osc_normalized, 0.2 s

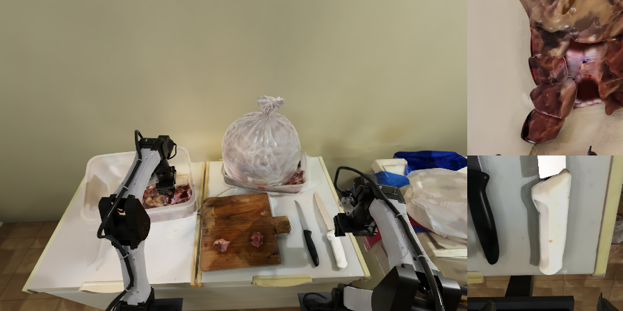R 200 -366 152, 1 -1 -100, -2 -100 1, 64. L 400 266 159, -3 -1 -100, 99 12 -3, 52. Camera -89 6 886, 68 0 -74, -3 -100 -3

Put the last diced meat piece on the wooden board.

[0.000, 0.000, 0.000, 0.000, 0.000, 0.000, -0.39, -0.005, 0.010, -0.052, 0.007, 0.027, 0.037, -0.15]
